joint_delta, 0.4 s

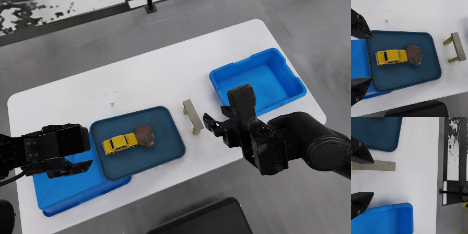R joints -10 -43 30 -133 -90 43 -73, 419 -150 203, 67 3 -74, 5 -100 1, 50. L joints -51 69 -52 -129 2 42 -71, 428 220 280, 18 -29 -94, -97 13 -22, 65. Camera 237 48 817, 33 -12 -94, -35 -94 0

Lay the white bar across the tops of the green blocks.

done
